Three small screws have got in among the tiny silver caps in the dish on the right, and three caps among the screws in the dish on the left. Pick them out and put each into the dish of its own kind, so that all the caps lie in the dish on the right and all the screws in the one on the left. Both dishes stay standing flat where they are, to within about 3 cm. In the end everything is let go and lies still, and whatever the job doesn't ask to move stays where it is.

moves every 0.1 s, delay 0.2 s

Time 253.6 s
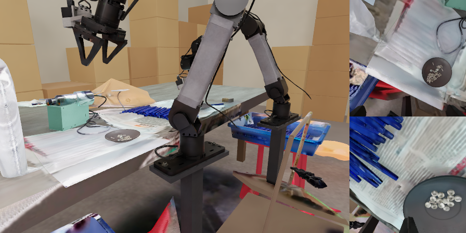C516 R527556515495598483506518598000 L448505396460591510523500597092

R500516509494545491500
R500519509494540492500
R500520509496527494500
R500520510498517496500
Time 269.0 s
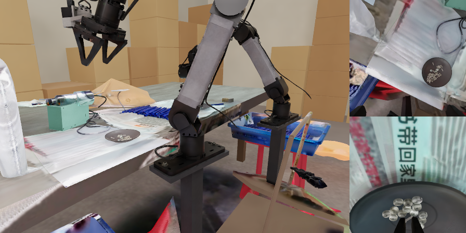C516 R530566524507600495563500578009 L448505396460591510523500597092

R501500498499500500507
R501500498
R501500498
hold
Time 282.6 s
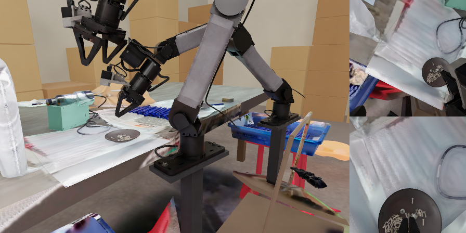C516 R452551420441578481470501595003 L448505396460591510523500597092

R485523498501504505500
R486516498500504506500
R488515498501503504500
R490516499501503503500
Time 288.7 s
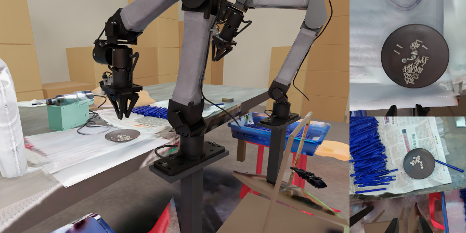C516 R549506506468588535576502565024 L458547416491599507570502572022

R539498510495497494500 L506506501499501497500
R524500499496495496500 L505505501499501497500
R513500493496494497500 L504503500
R506501489496494498500 L503502499
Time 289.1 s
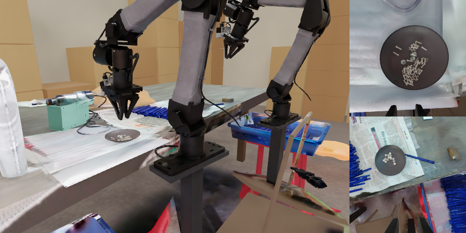C516 R562505514474590536580499560024 L459548416492599506570501571022

R506501489496496498500 L502501499
R506501490496497499500
R506501491496498499500
R505500493497498499500
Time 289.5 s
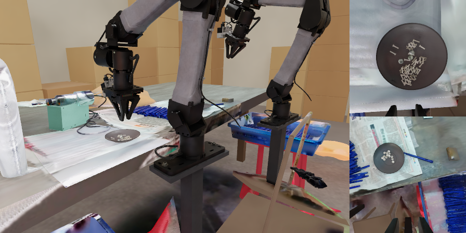C516 R562505513474590534577498563024 L459548416493600506571500571022

R504499495
R503499497
R502500499
hold
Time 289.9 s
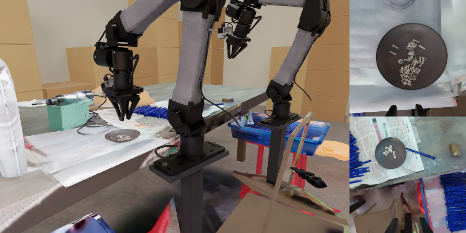C516 R563505512474591531576499565024 L459548416493600506571500571022

hold
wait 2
L495502503502489506493
L490505505505479512493
L487506505507469518500
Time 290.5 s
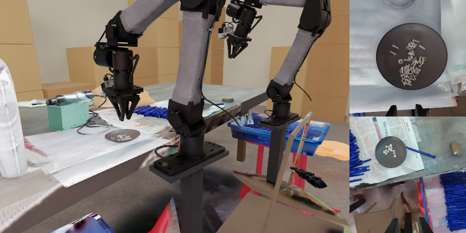C516 R563505511474591531576500565024 L459549417493600506569500572019

L481501505508463523500
L475496506509460527500
L472495506509457529500
L472495504509456529500
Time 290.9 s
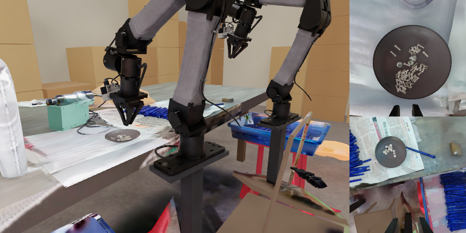C516 R563505511474591531576500565024 L460553418479598507547503588016

L471494502510454530500
L470492501511453531500
L471493500511453531500
L471495500510455530500
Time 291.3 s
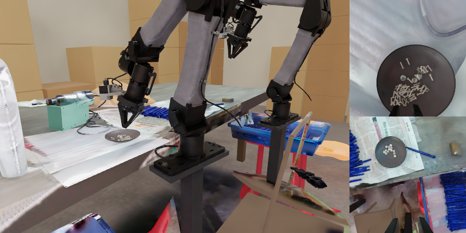C516 R563505511474591531576500565024 L457555421458591501511504599016

L471497499509457529500
L476496496506468523500
L480493496504479517500
L484491498503487512500
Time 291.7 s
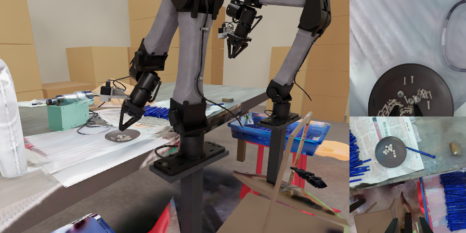C516 R563505511474591531576500565024 L453559421444582485474500597016

L488495499500492508500
L490499499498495505500
L491500499497497504500
L491499500498498504500
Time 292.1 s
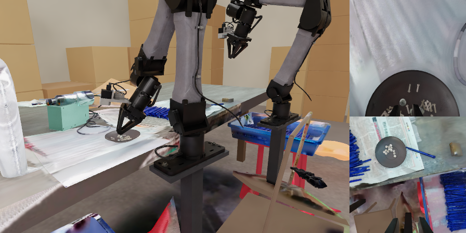C516 R563505511474591531576500565024 L452561420444580481466498594016

L492500500498498503500
L492499500498498503500
L493499500498498502500
L493497501499498503500
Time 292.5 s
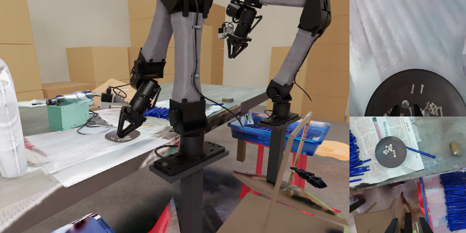C516 R563505511474591531576500565024 L453564419445581478466502594016

L492494502500498504500
L492493503500498504500
L492493503500499504500
L492493503500499504500
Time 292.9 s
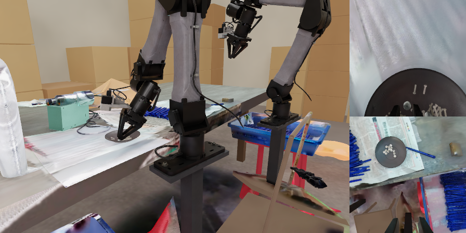C516 R563505512474591531576500565024 L453565419445581478465503594016

L492493502500499504500
L492494502500499504500
L493495500500499504500
L495496499499499503500
L496497498
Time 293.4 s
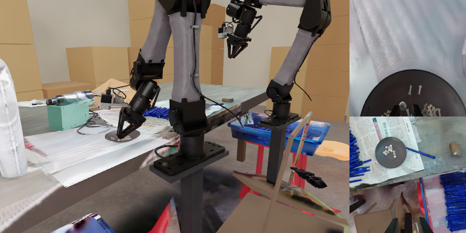C516 R563505512474591532576500565024 L452564420444580479465501594016

L497498498
L498499498
hold
hold
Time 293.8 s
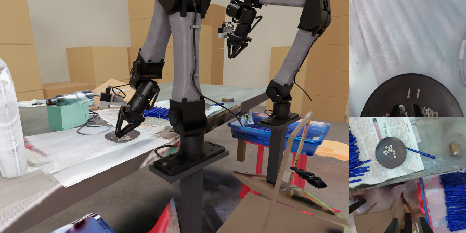C516 R563505512474591532576500565024 L451563420443579477464501593016

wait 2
L500502498
L500503497499500498500
L501505496498500497500
L503506497498500497500
L503506499499501497500
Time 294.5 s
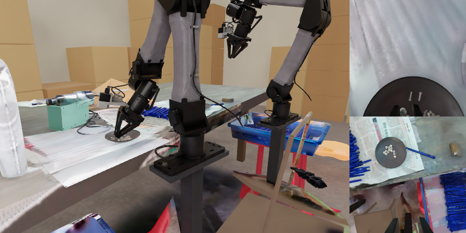C516 R563505512474591532576500565024 L450563419443579476463502593016

L503505500499501497500
L503505500499501497500
L504506500499501497500
L503505500500501497500
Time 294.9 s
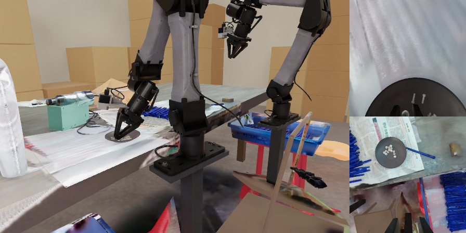C516 R563505512474591531576500565024 L450564418444579475463504593016

L503504501500501497500
L503504501500501497500
L504504501500501497500
L504503501500501497500
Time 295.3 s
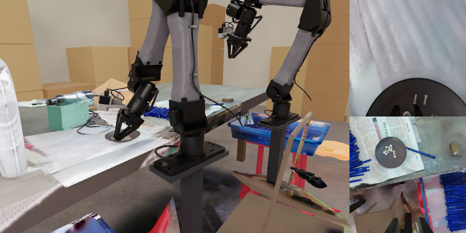C516 R563505512474591531576500565024 L450565418445579474463504593016

L504503502500502497500
L503503502501501497500
L503503501500501497500
L503502501
L502501501
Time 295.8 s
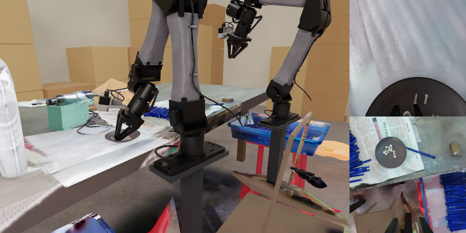C516 R563505512474591531576500565024 L451566418446580474463505593016

L502501500
L502501499
L502501498
L502501498
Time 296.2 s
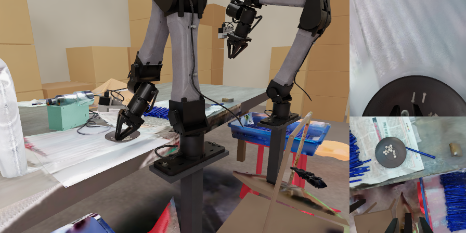C516 R563505512474591531576500565024 L451566419446580475464505593016

L502501498
L502501498
L502501498
L502501498
L502501498
L502501499
L503501499
L503501499500500499495
L502501498500500499495
L502501498500500500495
L502500498500500500495
L502500499500500500495
L501500499500500500495
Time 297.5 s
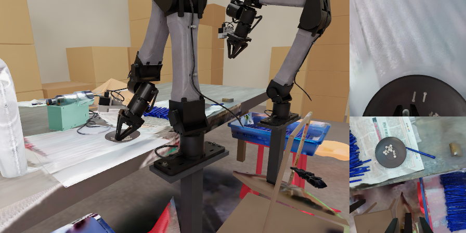C516 R563505512474591531576500565024 L451566419447581475464505593008

L501500499500500500495
L501500499500500500495
L501500499500500500507
hold
hold
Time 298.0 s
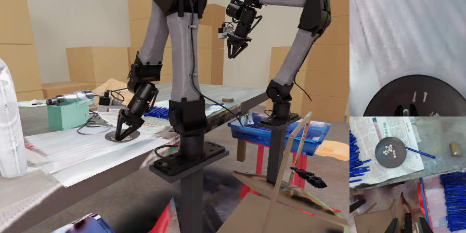C516 R563505512474591531576500565024 L451566419447581475464505593008

hold
L499496500501500502500
L498492501502500503500
L495484503504500506500
L492476505506500509500
L494472506506500500500
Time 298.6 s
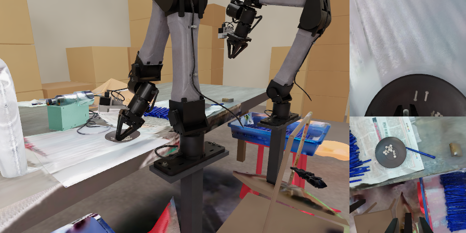C516 R563505512474591531576500565024 L452565418446581475464505593008

L498471504505500490500
L501473504504500484500
L502473505505500482500
L503482503503501487500
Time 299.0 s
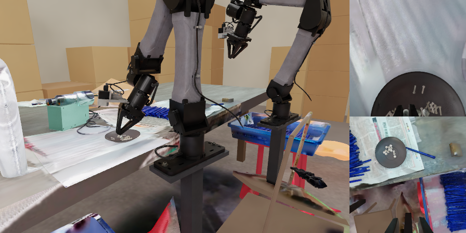C516 R563505512474591531576500565024 L452558419452585479463502593008

L503488502502501492500
L500492503501501497500
L495491505
L492490507503500502500
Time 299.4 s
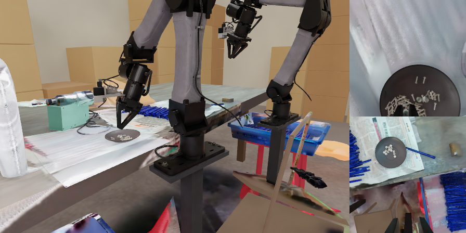C516 R563505512474591531576500565024 L455556418463591479464507593008

L490489508504500503500
L490491507504500503500
L493494504502500503500
L496496503
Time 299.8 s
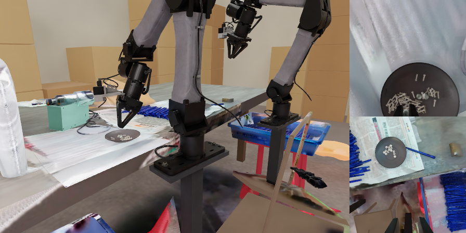C516 R563505512474591531576500565024 L454555419463591480465506593008

L497497503
L497498502
L498499502
L498499502
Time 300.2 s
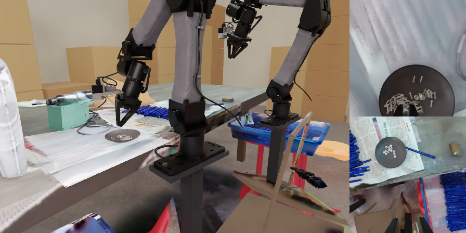C516 R563505512474591531576500565024 L453554420463591481465505593008

L498499502
L498499501
L498499501
L498499501
L498500501
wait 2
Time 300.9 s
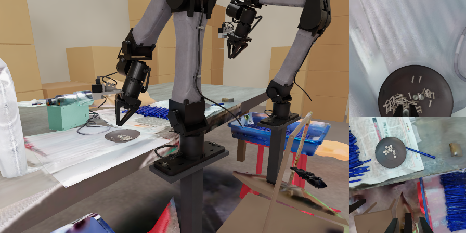C516 R563505512474591531576500565024 L453554420462591482465504593008

hold
hold
hold
L507493508500503500508
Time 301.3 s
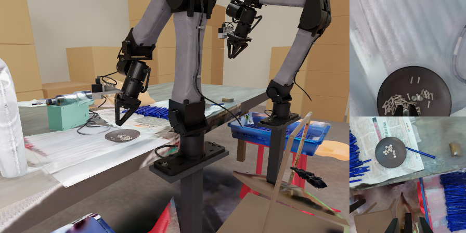C516 R563505512474591531576500565024 L452554420461590482464504593008

L513487517500506499500
L527479534501516500500
L538476543500522499500
L547480548498530498500
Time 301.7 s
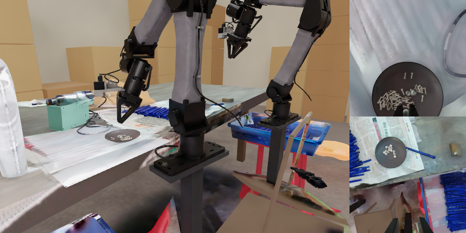C516 R563505512474591531576500565024 L454550427458590487472501596008

L549486550497535498500
L547493547496539499500
L545499546495542499500
L542502548496544499500
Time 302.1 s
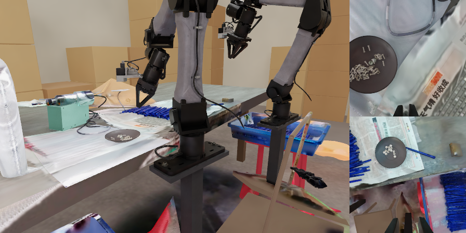C516 R563505512474591531576500565024 L470543446455589506509498600008

L541504553498546499500
L542506557499548498500
L543507559500549498500
L545507562500550498500
